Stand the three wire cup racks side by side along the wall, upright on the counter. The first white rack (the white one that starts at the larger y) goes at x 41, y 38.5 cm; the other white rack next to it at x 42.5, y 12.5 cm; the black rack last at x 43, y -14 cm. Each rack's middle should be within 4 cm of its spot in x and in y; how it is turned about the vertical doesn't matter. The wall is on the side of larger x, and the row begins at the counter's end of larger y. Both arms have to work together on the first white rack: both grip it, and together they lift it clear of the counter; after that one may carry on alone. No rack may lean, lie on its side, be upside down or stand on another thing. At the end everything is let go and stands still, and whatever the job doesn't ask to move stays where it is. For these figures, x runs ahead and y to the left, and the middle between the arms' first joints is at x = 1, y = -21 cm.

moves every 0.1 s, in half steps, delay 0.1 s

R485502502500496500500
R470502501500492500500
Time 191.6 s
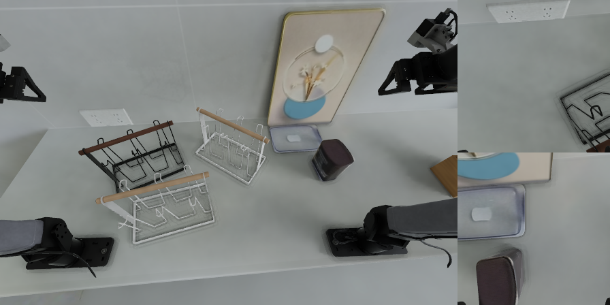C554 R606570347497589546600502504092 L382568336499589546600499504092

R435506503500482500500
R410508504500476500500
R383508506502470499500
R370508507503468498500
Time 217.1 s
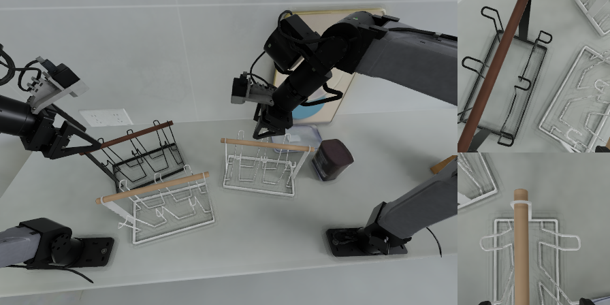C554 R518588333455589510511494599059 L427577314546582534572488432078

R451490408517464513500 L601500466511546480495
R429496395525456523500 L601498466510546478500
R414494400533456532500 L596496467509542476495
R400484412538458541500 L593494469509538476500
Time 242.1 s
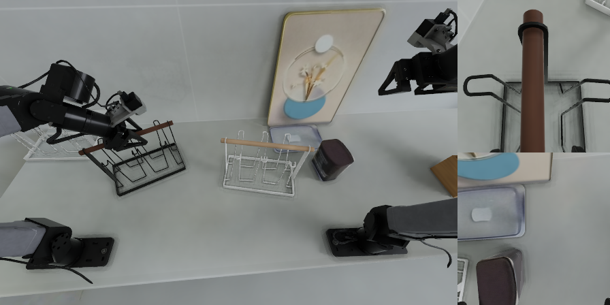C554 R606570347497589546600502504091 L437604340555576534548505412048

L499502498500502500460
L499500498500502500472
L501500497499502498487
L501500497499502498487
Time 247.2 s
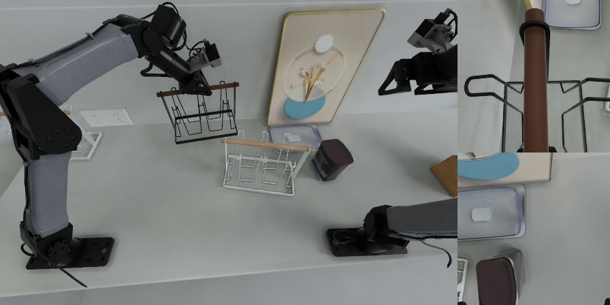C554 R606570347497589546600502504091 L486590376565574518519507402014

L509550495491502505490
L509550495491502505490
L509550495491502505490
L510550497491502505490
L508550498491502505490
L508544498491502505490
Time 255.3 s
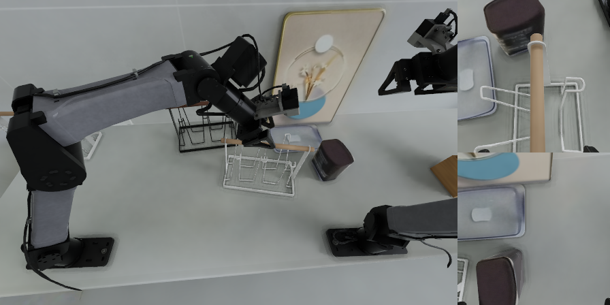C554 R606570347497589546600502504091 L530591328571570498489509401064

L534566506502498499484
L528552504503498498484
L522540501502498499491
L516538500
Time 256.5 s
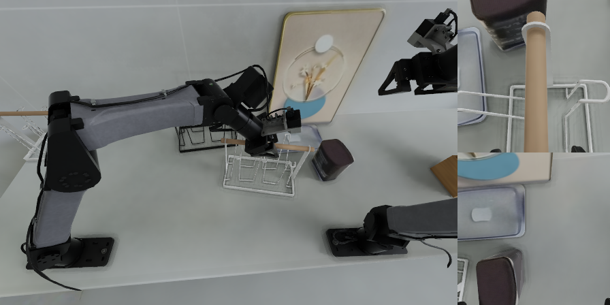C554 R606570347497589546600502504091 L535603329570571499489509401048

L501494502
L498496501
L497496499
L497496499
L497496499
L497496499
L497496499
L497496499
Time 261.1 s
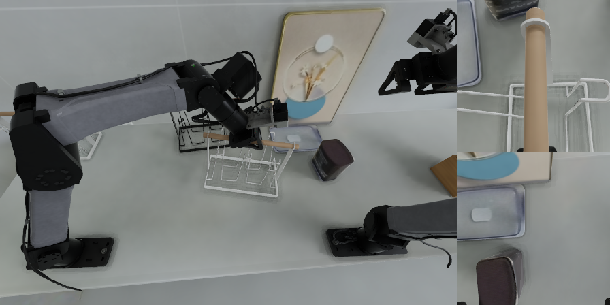C554 R606570347497589546600502504091 L522597328563577498493503400014

L412442496512488481490
L385464482508480486490
L370464476507472489490
L365456475510464485490
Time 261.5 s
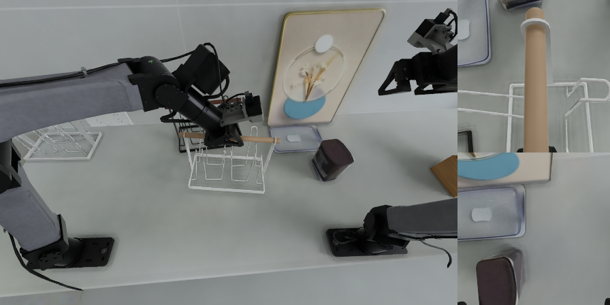C554 R606570347497589546600502504091 L506594325565576503499505400014

L368450476511460484490
L368454480511456484490
L365466484511454487490
L358480488507454489490
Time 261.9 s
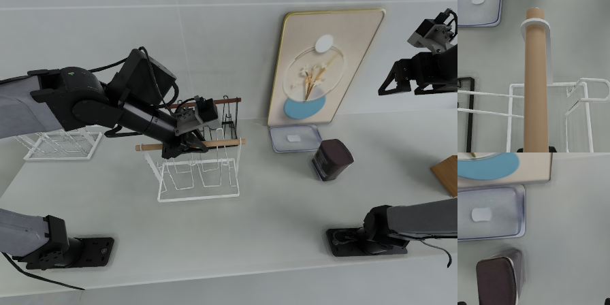C554 R606570347497589546600502504091 L484589318565574516514508401014

L353488491507454491490
L347496497504456495490
L341504498502458499490
L338516509498464501490
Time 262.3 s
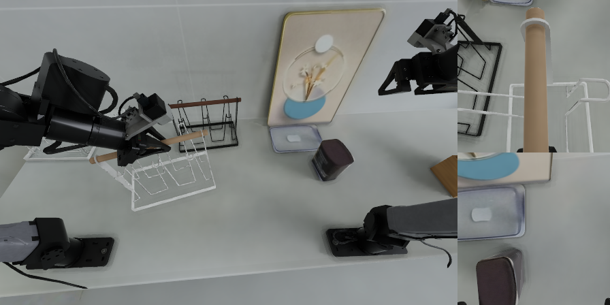C554 R606570347497589546600502504091 L462585316565569532534511407014

L338526516496470505490
L358530535496486505490
L381534546495504503490
L417532567496524500490
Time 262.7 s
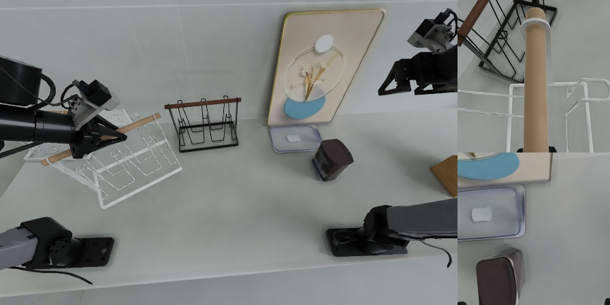C554 R606570347497589546600502504091 L434585325554570547557512418014

L444524586498538497490
L472504602506548494490
L484496611511550491490
L496492609515550489490
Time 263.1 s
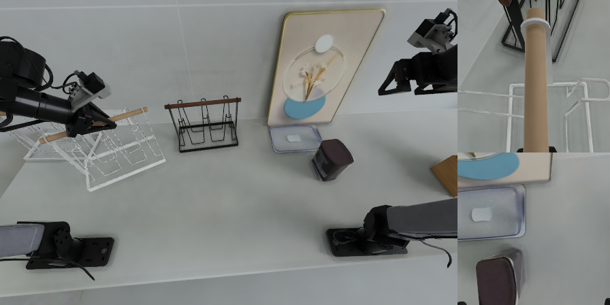C554 R606570347497589546600502504091 L420592344555575538550507414014

L502498603510548489490
L509510578505542488490
L512514556498536489490
L512514525496528489490
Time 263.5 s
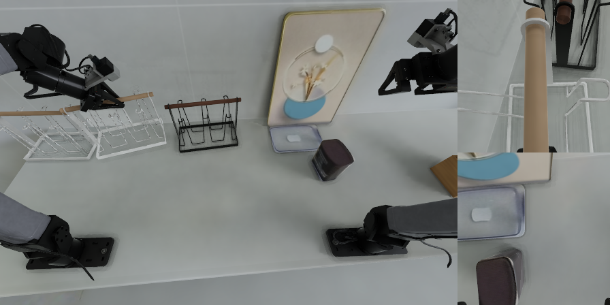C554 R606570347497589546600502504091 L418594366561573531532513406014

L514510508493522488490
L513512490492514486490
L510510482490510487490
L510506478490506487490
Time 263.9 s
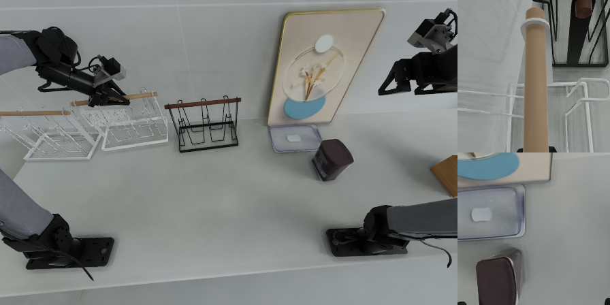C554 R606570347497589546600502504091 L418597372564573526524514404014

L509502476490506487490
L509498476490504487490
L509498476490504487490
L509498476490504487490
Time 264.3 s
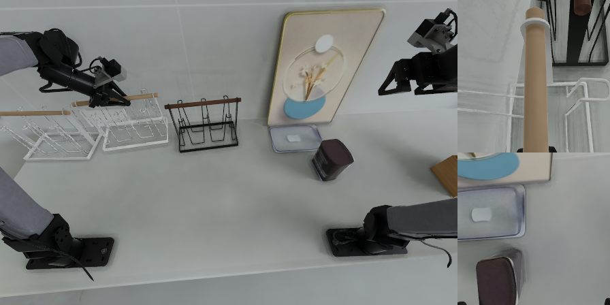C554 R606570347497589546600502504091 L418598372564573526523514404014

L509498476490504487490
L510498478491502489490
L508500482492502491490
L506502487494502494490
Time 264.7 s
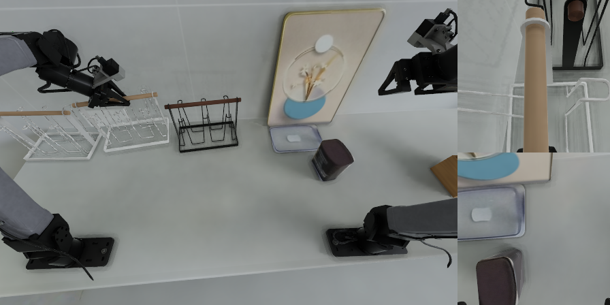C554 R606570347497589546600502504091 L419597371567570524522512403014

L503504489495500496490
L500506493
L500506496
L500506496
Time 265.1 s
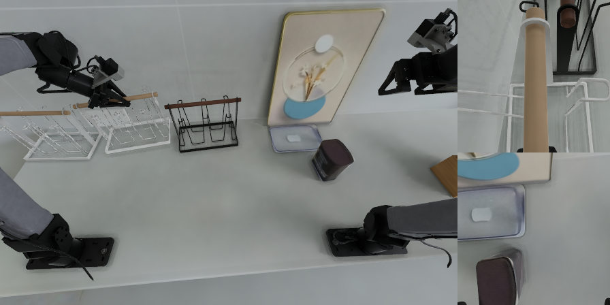C554 R606570347497589546600502504091 L420597370569569522522510403014

hold
hold
hold
L499496503
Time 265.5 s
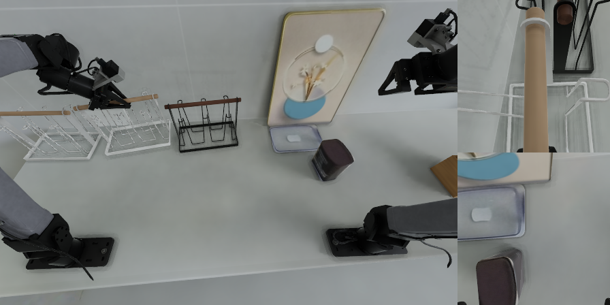C554 R606570347497589546600502504091 L420598369569569521522508403014

L499496503
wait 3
L499508505
L499520510
L500530512
L499538514
L498538517
L498536517
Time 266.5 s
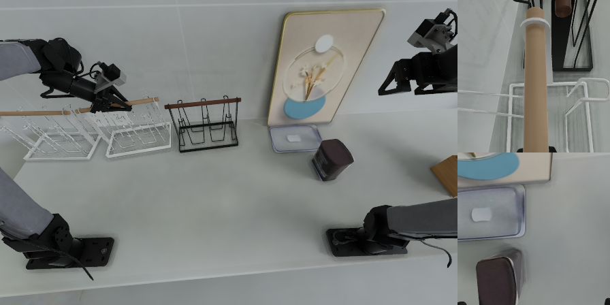C554 R606570347497589546600502504091 L420601369569570521522508403014

L498528517503500501540
L498522517501500502540
L499518514501500502536
L497522511498500504508
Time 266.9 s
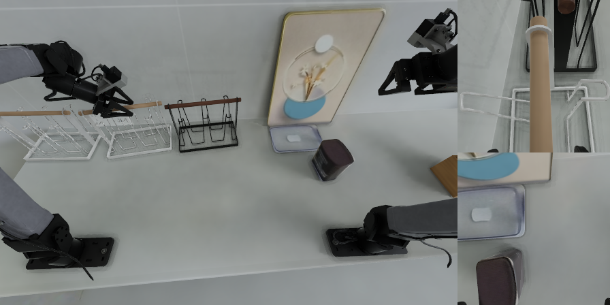C554 R606570347497589546600502504091 L420602370570568522521509403054

L497522511
L496522509
L496522509
L496516509
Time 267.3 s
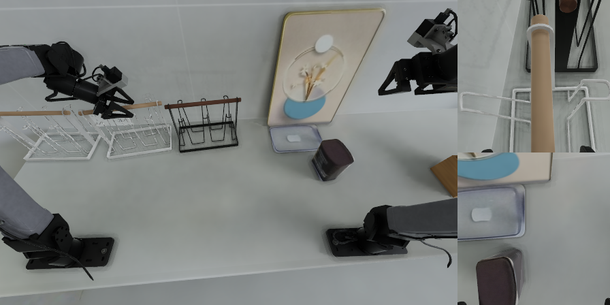C554 R606570347497589546600502504091 L420603370570568521521509403059

L497508506
L496506505
L494494501
L490484499
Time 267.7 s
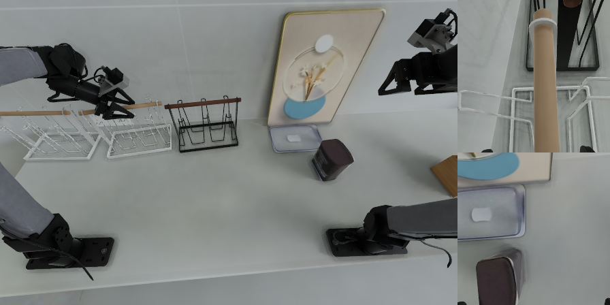C554 R606570347497589546600502504091 L420604371570569521521508403059

L483458491
L475438482
L468416456496500500507
L464404435491500501507
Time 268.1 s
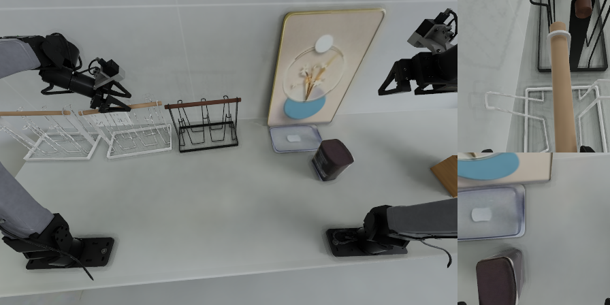C554 R606570347497589546600502504091 L417597373568569525522513403061

L472410409490500499517
L482408395492502498513
L495424396492504498519
L500438409494504497513
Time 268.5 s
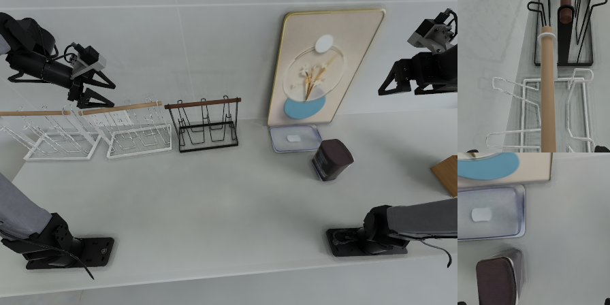C554 R606570347497589546600502504091 L411586365567570525523511403085

L506458434495504496507
L506470450495502496500
L506476459
L507476464
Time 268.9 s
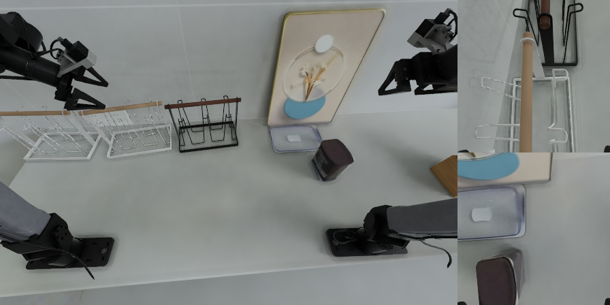C554 R606570347497589546600502504091 L411583361567570523522510403091

L507476464
L507476464
L505480469
L506488478
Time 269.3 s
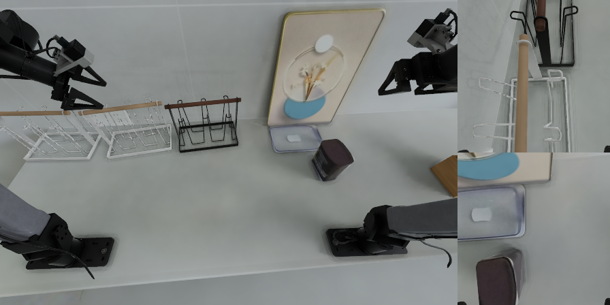C554 R606570347497589546600502504091 L411581359567570524522511403091

L505500488
L502508496
L502508499
L501506502
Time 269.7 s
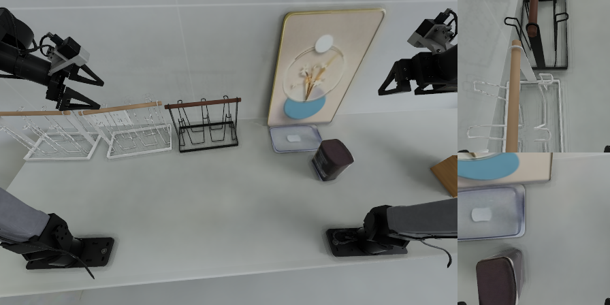C554 R606570347497589546600502504091 L412579357568569523522510403091

L500504504
L500504504
L500504504
L500504504
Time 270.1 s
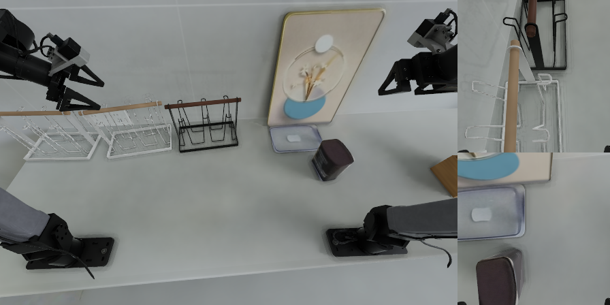C554 R606570347497589546600502504091 L412580357569569522522509403091

L500504504
L500504504
L500502504
L500502504
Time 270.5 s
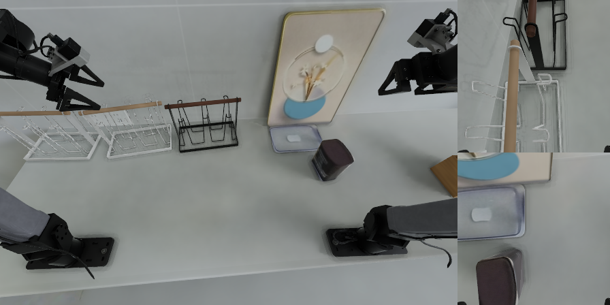C554 R606570347497589546600502504091 L412580357569569522522509403091

L500502504
L499502503
L499502503
L499502503
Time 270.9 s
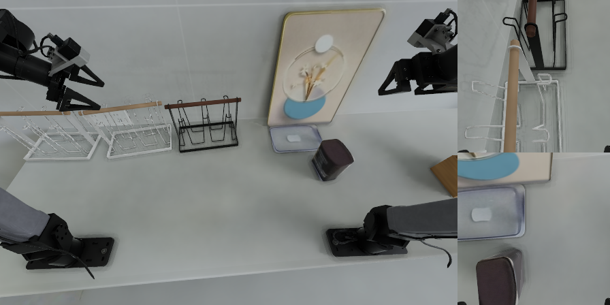C554 R606570347497589546600502504091 L412580357569569522522509403091

L499502503
L499502503
L499502503
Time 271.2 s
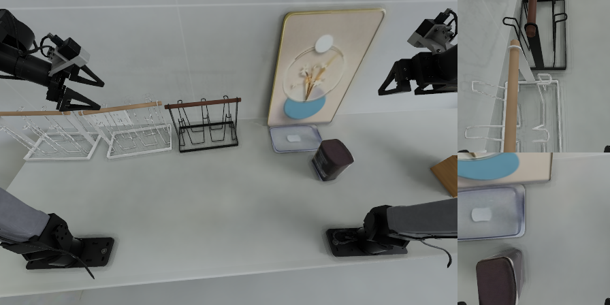C554 R606570347497589546600502504091 L412580357569569522522509403091

L499502503
L499502503
done
